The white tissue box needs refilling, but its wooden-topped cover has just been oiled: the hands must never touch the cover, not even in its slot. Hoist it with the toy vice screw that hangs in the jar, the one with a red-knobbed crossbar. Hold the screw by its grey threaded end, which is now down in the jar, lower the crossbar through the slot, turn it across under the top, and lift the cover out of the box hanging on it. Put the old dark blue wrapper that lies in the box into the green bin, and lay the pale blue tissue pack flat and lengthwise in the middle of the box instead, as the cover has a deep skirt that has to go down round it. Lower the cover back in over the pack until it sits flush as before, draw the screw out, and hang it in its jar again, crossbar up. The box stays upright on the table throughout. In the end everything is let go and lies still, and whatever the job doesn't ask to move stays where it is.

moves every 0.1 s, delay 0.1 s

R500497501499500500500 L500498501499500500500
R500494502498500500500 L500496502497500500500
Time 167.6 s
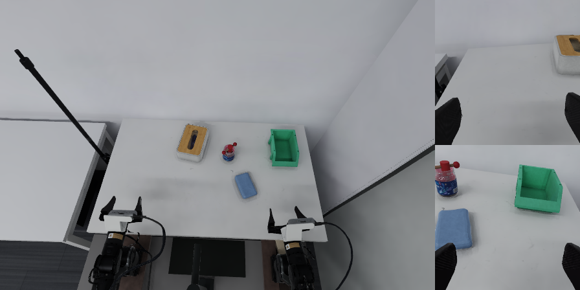C558 R565717313497529596599491505088 L419711321499522598600505500089

R499487507495500500478 L500491507493500500460
R499478511494500499478 L500485511490499500460
R499468520492500498487 L499477519488499500470
R499462527491500498500 L499474525485499499489
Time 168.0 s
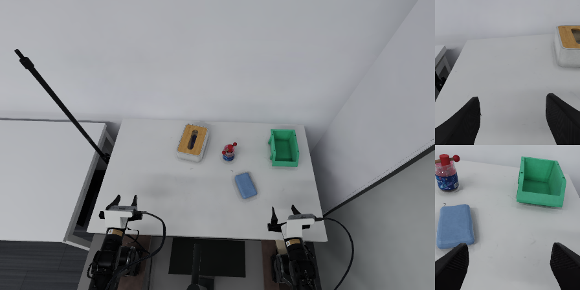C558 R565716315497537593600493506067 L419711323499531595600505500052

R496461536489500499500 L500476532483499498500
R494463542488500499500 L501478536483498496500
R488468546486501500500 L503481538484496491500
R484472548484501501500 L504483538485494486500
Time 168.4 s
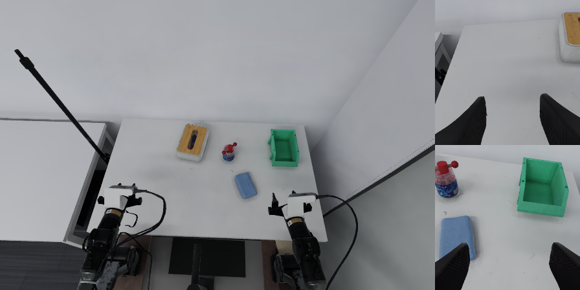C558 R563703327496552586600495508066 L419704334497551586600504501045

R477474550484504502500 L507483536488491479500
R473475551484506502500 L510483533490490475500
R466478551486510502500 L512484532492487469500
R464479550488513501500 L514483531492486467500
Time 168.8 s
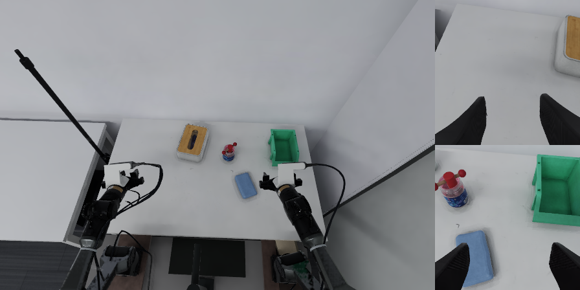C558 R553697345496568573600501504066 L421700345502564577598482513045

R461481548492516500500 L516483532492486466500
R460482546496518498500 L518482531493486466500
R459483541501520497500 L519482532493486466500
R458482538505522497500 L520483533492486465500
